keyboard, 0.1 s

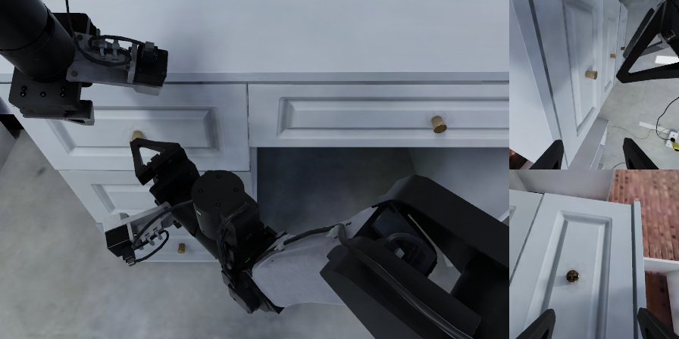R -157 417 327, -70 3 71, -11 -99 -6, 80. L -206 296 336, -2 92 39, -1 39 -92, 57. Camera 321, 0 80 60, 100 0 0

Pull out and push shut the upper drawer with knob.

-
